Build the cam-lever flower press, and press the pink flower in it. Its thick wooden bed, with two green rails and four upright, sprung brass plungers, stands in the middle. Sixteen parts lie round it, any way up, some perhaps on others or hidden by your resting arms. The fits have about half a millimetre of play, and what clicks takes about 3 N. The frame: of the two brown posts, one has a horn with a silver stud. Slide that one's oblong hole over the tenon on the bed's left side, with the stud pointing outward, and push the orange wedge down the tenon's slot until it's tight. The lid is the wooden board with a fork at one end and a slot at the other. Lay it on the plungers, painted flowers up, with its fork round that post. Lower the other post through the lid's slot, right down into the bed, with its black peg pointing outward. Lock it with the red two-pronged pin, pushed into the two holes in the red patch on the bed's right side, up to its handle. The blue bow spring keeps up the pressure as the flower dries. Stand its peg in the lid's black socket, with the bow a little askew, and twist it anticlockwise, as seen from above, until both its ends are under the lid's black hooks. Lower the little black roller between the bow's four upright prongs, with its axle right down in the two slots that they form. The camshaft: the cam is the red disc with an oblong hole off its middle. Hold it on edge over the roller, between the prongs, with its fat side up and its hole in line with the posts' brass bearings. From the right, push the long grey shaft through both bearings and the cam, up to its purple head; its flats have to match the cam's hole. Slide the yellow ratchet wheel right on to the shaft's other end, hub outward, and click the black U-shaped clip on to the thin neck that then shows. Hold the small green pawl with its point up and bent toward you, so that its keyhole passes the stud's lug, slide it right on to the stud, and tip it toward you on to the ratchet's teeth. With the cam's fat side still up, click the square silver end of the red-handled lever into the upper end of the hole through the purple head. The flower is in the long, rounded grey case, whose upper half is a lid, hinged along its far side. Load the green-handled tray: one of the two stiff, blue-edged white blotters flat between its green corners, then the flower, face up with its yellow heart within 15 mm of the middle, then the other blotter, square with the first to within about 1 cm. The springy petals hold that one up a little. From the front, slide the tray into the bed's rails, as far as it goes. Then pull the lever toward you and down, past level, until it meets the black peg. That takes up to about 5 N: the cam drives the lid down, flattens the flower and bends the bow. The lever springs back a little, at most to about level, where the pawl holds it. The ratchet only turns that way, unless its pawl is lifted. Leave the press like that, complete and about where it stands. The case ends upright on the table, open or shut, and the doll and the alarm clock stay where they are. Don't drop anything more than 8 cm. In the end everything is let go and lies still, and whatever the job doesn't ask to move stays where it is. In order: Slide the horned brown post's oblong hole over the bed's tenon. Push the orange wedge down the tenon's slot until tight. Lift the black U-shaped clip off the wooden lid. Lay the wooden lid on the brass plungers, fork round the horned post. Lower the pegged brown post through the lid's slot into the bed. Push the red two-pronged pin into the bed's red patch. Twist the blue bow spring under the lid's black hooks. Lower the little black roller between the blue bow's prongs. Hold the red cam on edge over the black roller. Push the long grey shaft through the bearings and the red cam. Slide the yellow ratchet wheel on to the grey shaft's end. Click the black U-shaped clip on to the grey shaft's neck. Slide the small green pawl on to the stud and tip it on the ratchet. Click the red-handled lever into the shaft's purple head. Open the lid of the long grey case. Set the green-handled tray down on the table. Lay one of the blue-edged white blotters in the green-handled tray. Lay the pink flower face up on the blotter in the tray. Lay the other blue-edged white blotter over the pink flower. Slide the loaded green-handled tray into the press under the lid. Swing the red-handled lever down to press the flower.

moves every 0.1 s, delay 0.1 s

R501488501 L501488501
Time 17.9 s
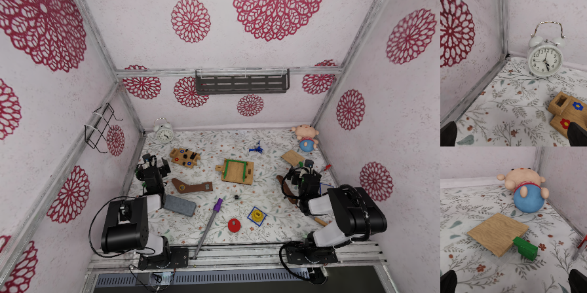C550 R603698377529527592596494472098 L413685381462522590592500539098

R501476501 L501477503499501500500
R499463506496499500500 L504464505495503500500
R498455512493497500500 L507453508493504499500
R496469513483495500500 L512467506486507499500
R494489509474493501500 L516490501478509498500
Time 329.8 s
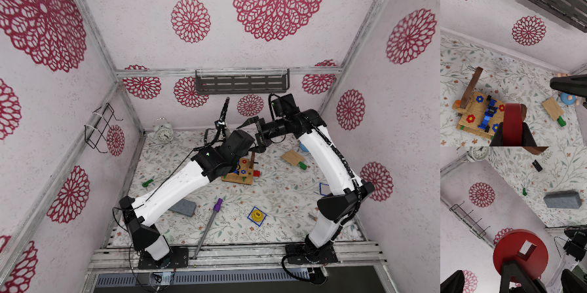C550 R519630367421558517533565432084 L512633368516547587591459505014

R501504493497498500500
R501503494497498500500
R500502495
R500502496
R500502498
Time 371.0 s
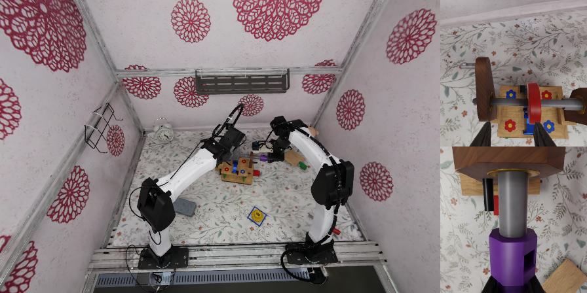C550 R558684380483598512518491598022 L509664384513571570598500482038

R500500500500500500490
R500500500
hold
R498499502
R498498502
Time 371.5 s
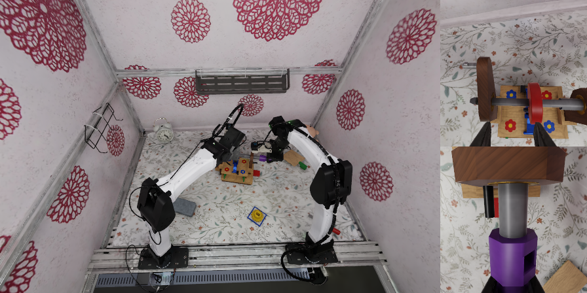C550 R558684380483598511519492598022 L509664384513571570598500482038

R499499503
R500499505502499501490
R500500506503499502490
R500500507503498502490
R499500506503498502490
R498498505503499501490
R495498505503499502490
R492498505503499502490
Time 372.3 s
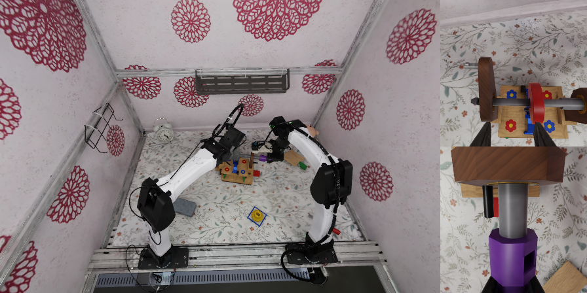C550 R558685380483598512518491598022 L509664384513571570598500482038

R490498505503499502490
R487498506503498502490
R485498506503498502490
R482499506503498502490
R480499507503498502490
R478499508503498502490
R477499508503498502490
R475500508502498504490
R473501509502498505490
R471502509501497506490
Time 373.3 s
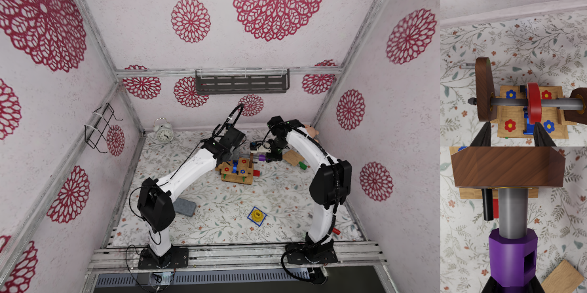C550 R557684380485598513518490598022 L509664384513571570598500482038

R470502509502497506490
R473502509501497506490
R475502508501497506490
R476502508502497506490
R477502508502497506490
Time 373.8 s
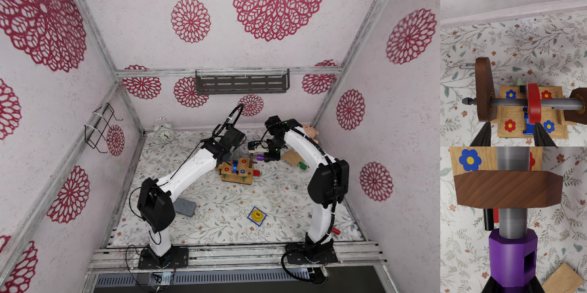C550 R555684380485598513518490598022 L509664384513570570598500482038

R477502508502497506490
R477502508502497506490
R479502507502497506490
R485500505501498505490
R492498503501499504490
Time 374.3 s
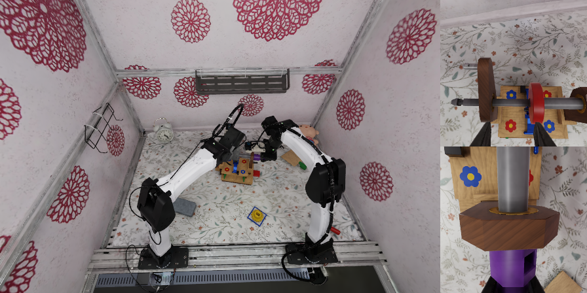C550 R551685382483598514516489598022 L509664384513570570598500482038

R500500500500500500490
hold
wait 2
R500500500500500500526
R500500500500500500526
R500500500500500500522
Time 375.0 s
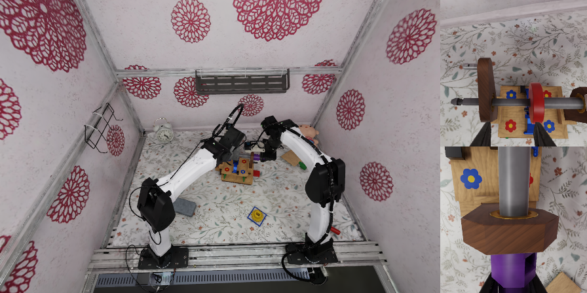C550 R547684382479597515515488598046 L509664384513570570598500482038

R511504498498502496500
R518506498497503495500
R517506497497503495500
R515505498498503495500
R511505497498502496500
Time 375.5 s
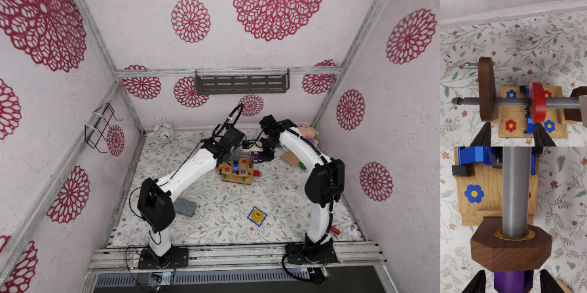C550 R548684383480597516515487598047 L509664384513570570598500482038

R506505496498501497500
R503504497
R505492496
R508480496
R508469496
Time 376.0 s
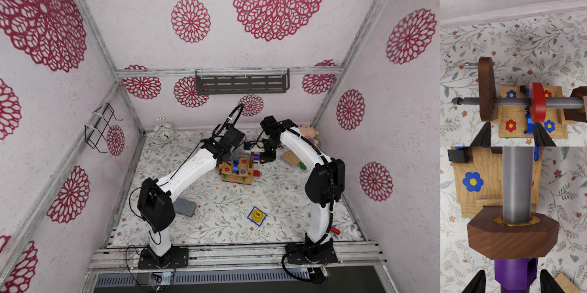C550 R550683381483598513516490598047 L509664384513570570598500482038

R507462497
R504473496
R502487495
R507495496499504501500
R511494498500508502500
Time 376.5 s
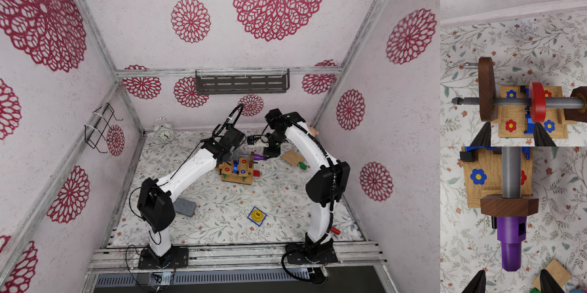C550 R553674381483597515516488598047 L509664384513570570598500482038

R519490499503514505500 L510508492498499500524
R524484498506518507500 L520516484497498500524
R523479499508519508500 L527523476495496500513
R518477501509518509500 L530526470494495500500
R513481503509517509500 L526526469494492500500
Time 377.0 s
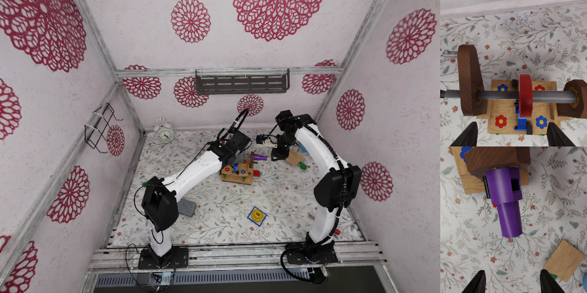C550 R564672378484597519535488593047 L517671378513574566598498482062

R506488503506512508500 L513516480496492500500
R505489503506512508500 L511513480498491500500
R507488503507512508500 L513511477499491499500
R511487500507514509500 L517515472498491500500
R508485501507511508500 L515513475498493501500
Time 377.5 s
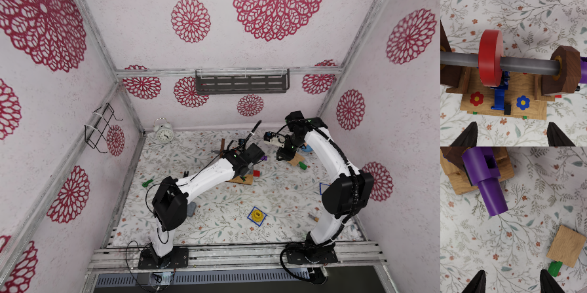C550 R569671377483595525550487585047 L524680369509577563599497490062

R507484502508511508500 L513515474499493502500
R506487501508511508500 L512512474500492501500
R509489499508513509500 L514513471501491501500
R507488502507511508500 L511510476501492501500
R504487504508509507500 L510511473501492502500
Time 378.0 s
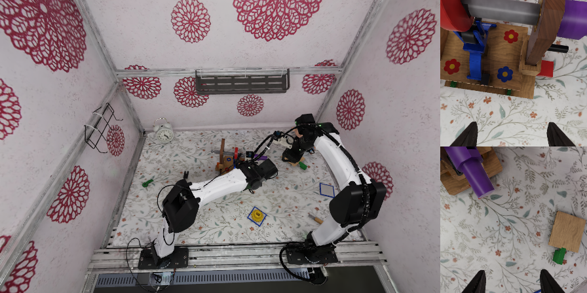C550 R575670374482593531563487576047 L532689358504579561600498495062

R501488505507508507500 L508510472502492502500
R502490502507508507500 L510511469503491502500
R502489503506507506500 L507508474503493502500
R499489505506504505500 L506509472504493502500
R496489507506502504500 L504509470505493502500
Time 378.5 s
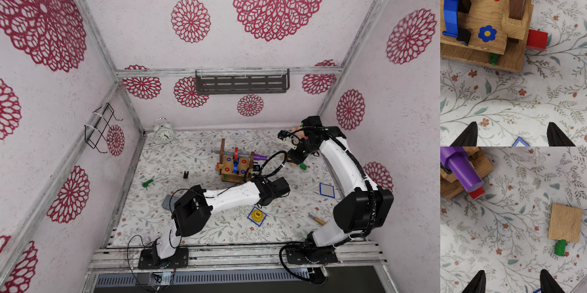C550 R578669373482592535569487571047 L538696346501579561600498501062

R495491506505501504500 L505512467506492503500
R495491506505501504500 L502510473505493503500
R495491505505501504500 L501510471506494503500
R496492504504501503500 L499506473507494502500
R497494503503500502500 L499505474508494502500
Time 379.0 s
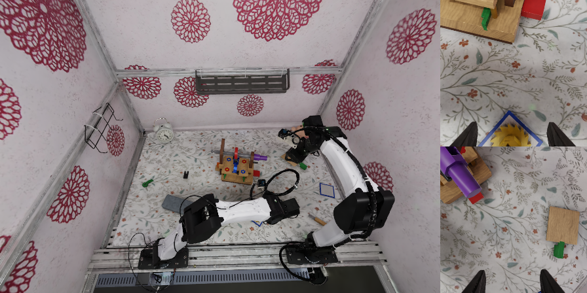C550 R577667374480590538571486569047 L542703334497577563600498507062

R498498502 L498506476507495503500
L497502482506496504500
L496498487506496503500
L495496489506497503500
L494496491506497503500
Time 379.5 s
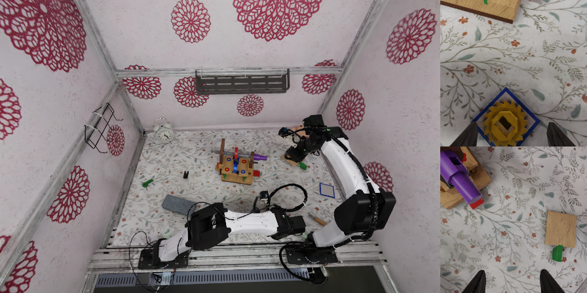C550 R576666375479589540571486569047 L544707326495575566599497511062

L494497491506498504500
L495497490505499504500
L495497490505499504500
L495496491505499504500
L495495493505499504500
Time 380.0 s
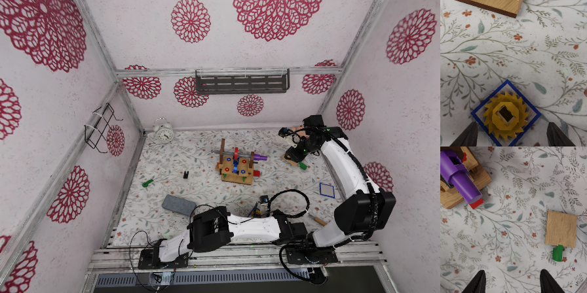C550 R576666375479589540571486569047 L544708323494573568599496513062

L495494495505500504500
L494493498504500504500
L494493499504500505500
L493493499504500505500
L493493499504501505500
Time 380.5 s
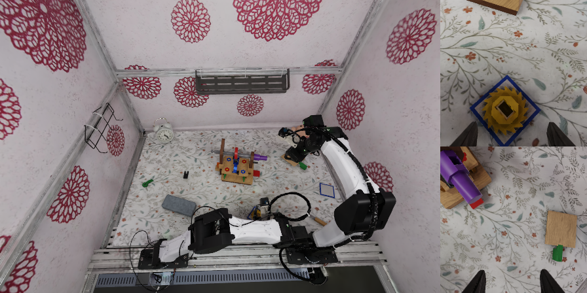C550 R576666375479589540571486569047 L544709322493572569599496514062

L494494499503501504500
L495496499502501503500
L497497500
L498498501
hold
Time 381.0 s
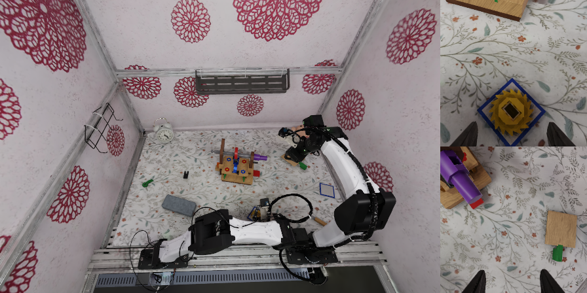C550 R576666375479589540571486569047 L542707321491570571599500513062

hold
hold
L500508503
L499515506
L499519508
L500519508
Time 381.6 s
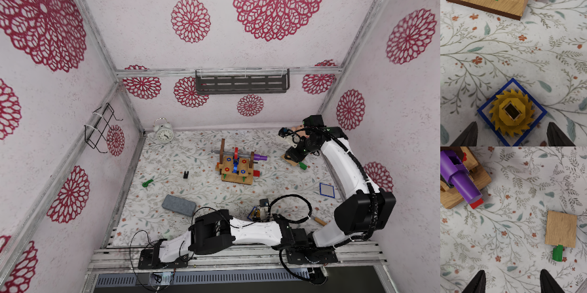C550 R576666375479589540571486569047 L542710321491570571599500512062

L501517510
L501517510
L500516509
L499516508
L498516508
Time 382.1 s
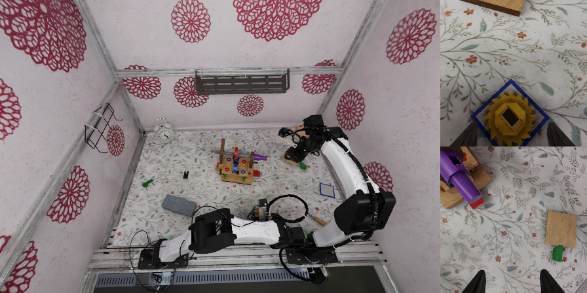C550 R576666375479589540571486569047 L543713323493570571599497512062

L498517509
L498517509
L498515508
L498512506
L498510504
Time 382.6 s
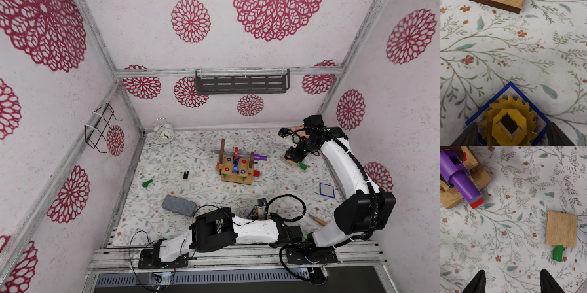C550 R576666375479589540571486569047 L543715325493570571599497512062

L498509504
L497509504
L497509504
L497508504
L498506503
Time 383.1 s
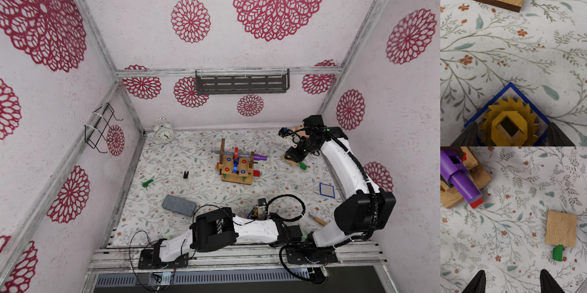C550 R576666375479589540571486569047 L542717326492570571599499512062

L500502501
hold
hold
hold
L500500499500499500460
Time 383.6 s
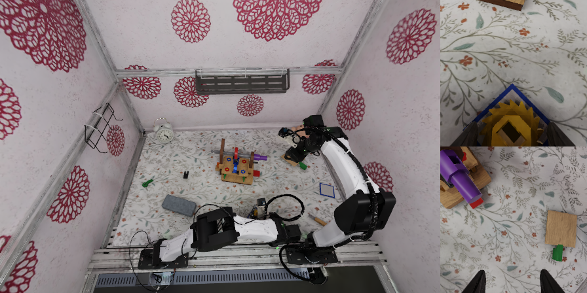C550 R576666375479589540571486569047 L542718326492570571599499512062

L500500499500499500460
L500499499500499500460
L501499499500500500471
L501499499500500500471
L501499499500500500471
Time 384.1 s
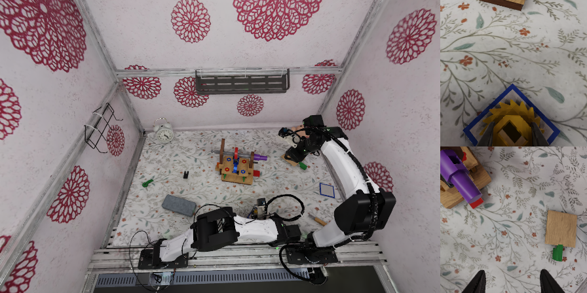C550 R576666375479589540571486569047 L542718326492570571599499512030

hold
hold
hold
hold
R500505501500498504500 L499487501
R500511501501496507500 L497475502499499499490
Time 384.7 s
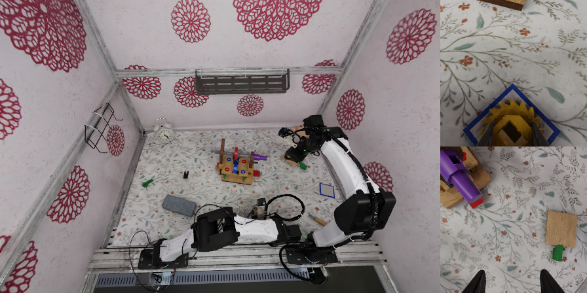C550 R576667375479590539571486569047 L542718326491570571599500512030

R499516502503493512500 L487470511497497498490
R497514504506490515500 L478467520494495496490
R493506507509489516500 L474467524493494495490
R490499508512489516500 L469471525491493495490
R489497508513489516500 L467478522490495495490
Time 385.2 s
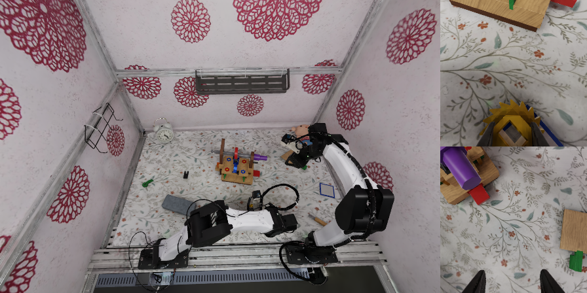C550 R579677374465587535568498573047 L534709334487573567598498520030

R489498506514489516500 L464484519489496495490
R491494507512491513500 L475487512491498495490
R490493507513491513500 L478486512492498493490
R489491507515491514500 L476486511491498491490
R489496505515490515500 L467487512490497491490
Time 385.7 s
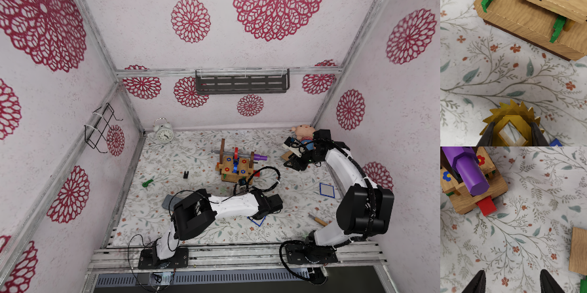C550 R577681374449577539562502578047 L521707340483580558596500528030

R491493504512492512500 L476486512493497491490
R486490508514492512500 L478486511493497490490
R480490510515491513500 L476490509492498489490
R477494509515490514500 L467491509490497488490
R481491508513492512500 L476490509493498489490
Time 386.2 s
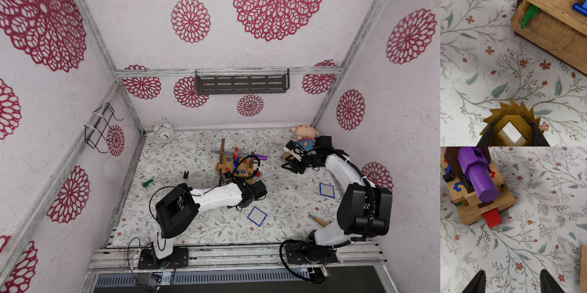C550 R574684375437565542557502582047 L506705345483586548593497537030

R475490512512492511500 L479489510492498487490
R467491514511492511500 L479492510490497485490
R464494514508492511500 L477495508490498485490
R466496512506494510460 L473492514489495482490
R471495511504496508460 L477491516489496479490
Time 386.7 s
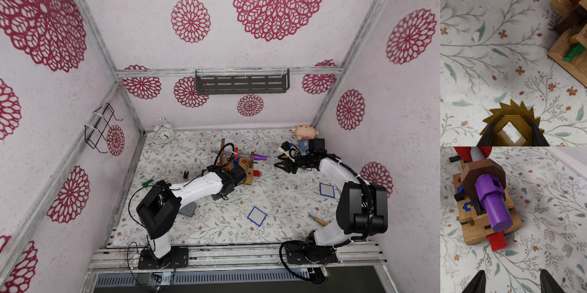C550 R564684378428555542550498587027 L493703351489593536587492548030

R479494508503498506474 L480489520488495476490
R487493506502498505500 L482488522489495474490
R493496504501499504500 L488485524490496473490
R495497502500499504500 L492480528492497471490
R495498501500499504500 L495475533495497471490
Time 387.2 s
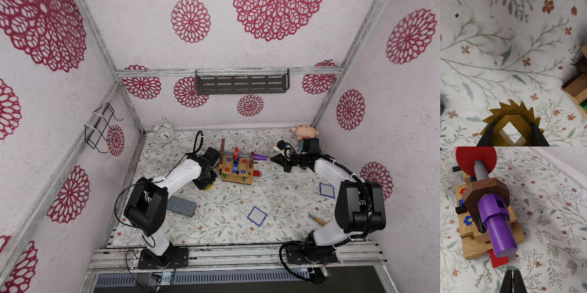C550 R560683380426552543549497587000 L480701361509597521574480564030

R495498501500498503500 L494478533496498471490
R496499500500498503500 L500486521497501478490
R497499500 L499485520498501478490
R498498500 L496481524500499476490
R498498500 L499480522502500479490
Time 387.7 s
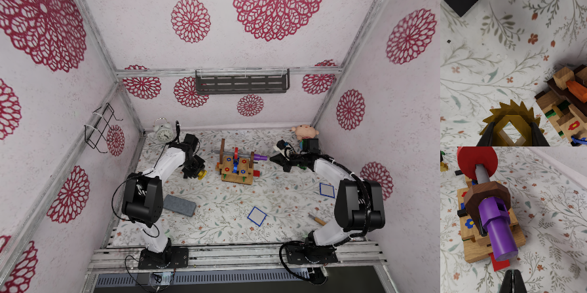C550 R559683380424550542548499588000 L473697372530594516561468572030

L493479528504497478490
L494477529506497476490
L500479524506499479490
L498478528509498478490
L499475532511497476490
